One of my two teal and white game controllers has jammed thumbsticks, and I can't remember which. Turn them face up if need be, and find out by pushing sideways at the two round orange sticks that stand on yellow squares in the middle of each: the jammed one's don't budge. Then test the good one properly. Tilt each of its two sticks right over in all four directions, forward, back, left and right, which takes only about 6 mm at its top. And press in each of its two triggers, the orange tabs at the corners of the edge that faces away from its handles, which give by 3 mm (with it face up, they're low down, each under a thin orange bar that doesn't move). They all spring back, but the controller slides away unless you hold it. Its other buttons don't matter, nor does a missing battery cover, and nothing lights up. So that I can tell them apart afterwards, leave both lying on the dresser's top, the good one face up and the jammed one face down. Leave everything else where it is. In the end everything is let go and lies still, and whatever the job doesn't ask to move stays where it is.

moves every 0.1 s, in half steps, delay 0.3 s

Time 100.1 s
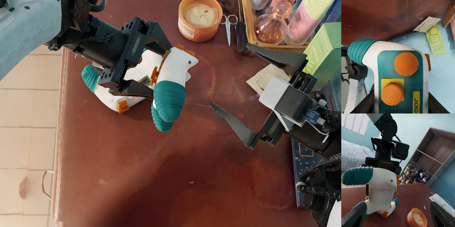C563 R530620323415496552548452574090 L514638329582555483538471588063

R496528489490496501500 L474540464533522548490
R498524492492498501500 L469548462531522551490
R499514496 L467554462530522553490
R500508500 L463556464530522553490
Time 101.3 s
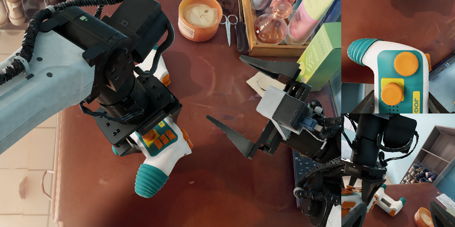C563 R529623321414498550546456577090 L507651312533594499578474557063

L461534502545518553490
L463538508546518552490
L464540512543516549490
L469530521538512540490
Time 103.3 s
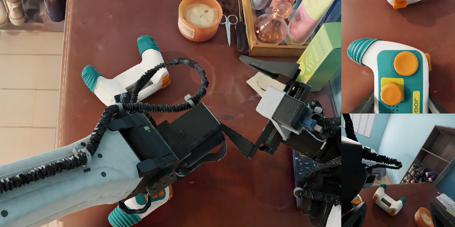C563 R529623321414498550546456577090 L502668306491594533595498531063

L492496509506502506490
L496498506
hold
hold
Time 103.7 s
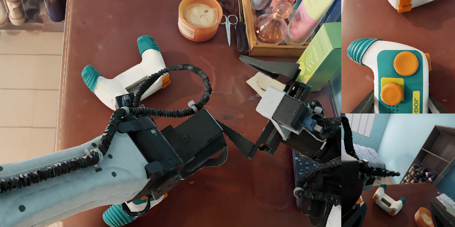C563 R529623321414498550546456577090 L500668307487592536595502530063

L500506500
L502512499
L502518499
L499522498
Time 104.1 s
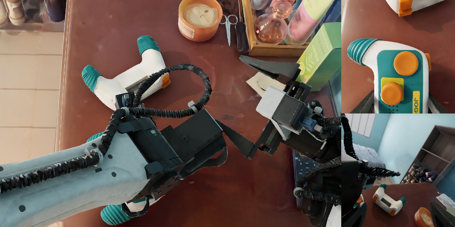C563 R529623321414498550546456577090 L500668307486592537595502530063

L499522498
L502522499
L502516499
L502516499
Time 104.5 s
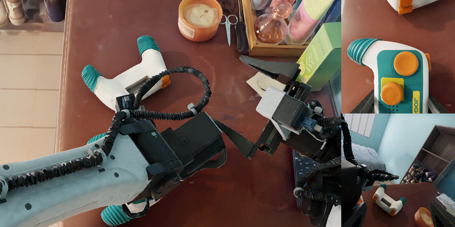C563 R529623321414498550546456577090 L499671307486592537595503530063

L502516499
L502520499
L502524499
L499520498
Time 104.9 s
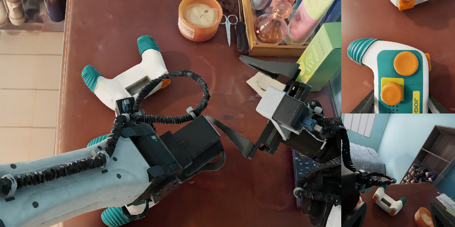C563 R529623321414498550546456577090 L500672307486592537595502530063

L500500500500500500490
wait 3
L500502500500500500528
L500502500500500500528
L500502500500500500520
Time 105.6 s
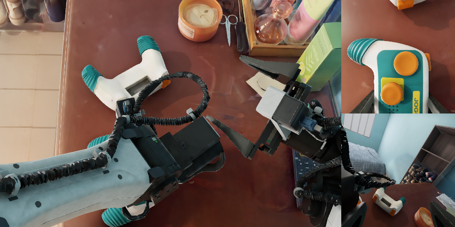C563 R529623321414498550546456577090 L500673308486592538595502530066

L501502496
L501502496
L501502496
L501502496
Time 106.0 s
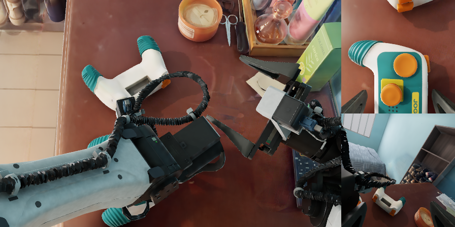C563 R529623321414498550546456577090 L500673308486591539595502530090

L501502496
L505474484
L510444472
L508416466
L507390468501498496500
L475388487501504491500
L446400501501512491500
L423420515500518494500
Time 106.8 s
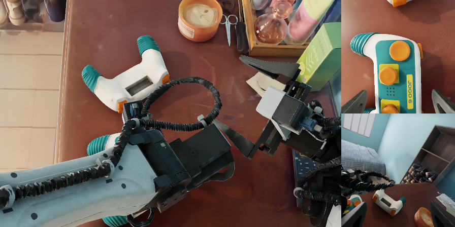C563 R529623321414498550546456577090 L503665304488591539596502527090

L413440524498524494500
L415462523495528497500
L425466522494534496500
L436464523495538491500
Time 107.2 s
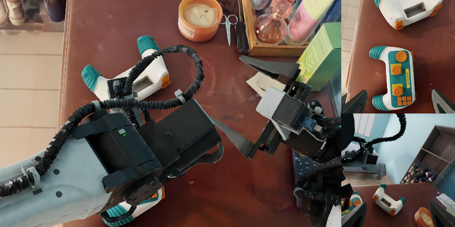C563 R529623321414498550546456577090 L495650308496589545597494522090

L444462522496538489500
L468470512498532488500
L480474509498532488500
L485476507498528488500
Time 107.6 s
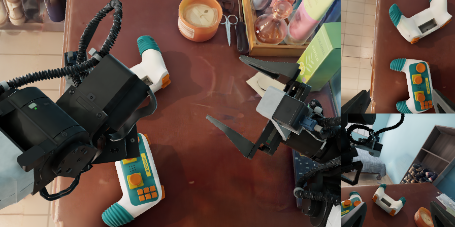C563 R529623321414498550546456577090 L481645313501590543599494512090

L480474511500524487500
L484470509502520487500
L494468506504520486500
L498468507504516486500
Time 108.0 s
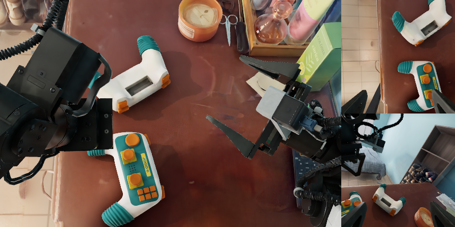C563 R529623321414498550546456577090 L475644315506591541600493502090

L498466507506514485500
L499464509506512485500
L497462509506512485500
L499460509506512487500
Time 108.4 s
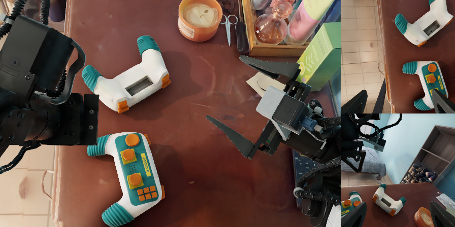C563 R529623321414498550546456577090 L472644316509591540600492496090

L504460507508510487500
L510462505508508487500
L512464505506504487500
L510466505506502487500
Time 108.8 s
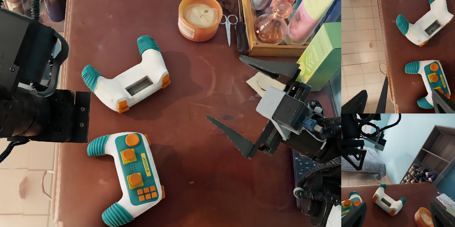C563 R529623321414498550546456577090 L470643317512591539599491492090

L508466506506502487500
L508466506506502487500
L508470504507502489500
L507480502504502494500
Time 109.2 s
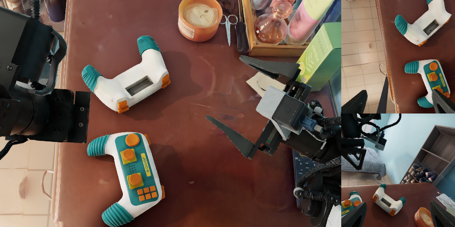C563 R529623321414498550546456577090 L471642317513591539599490491090

L504492499
hold
hold
hold
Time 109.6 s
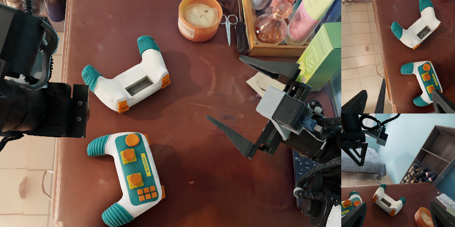C563 R529623321414498550546456577090 L471638318517589542598486490090

hold
hold
hold
hold
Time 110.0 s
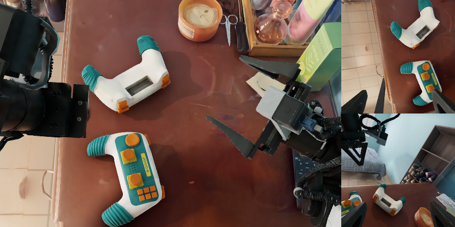C563 R529623321414498550546456577090 L472638317518589542598485490090

hold
hold
hold
hold
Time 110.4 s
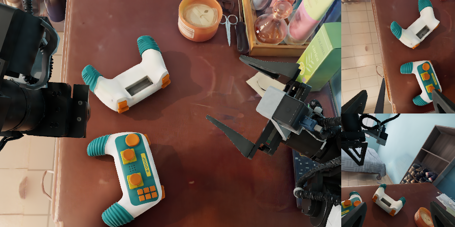C563 R529623321414498550546456577090 L472638317518589542598485490090

hold
hold
hold
hold
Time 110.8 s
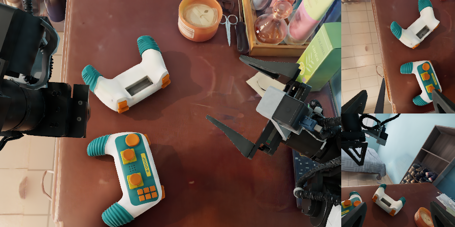C563 R529623321414498550546455577090 L472638317518589542598485490090

done
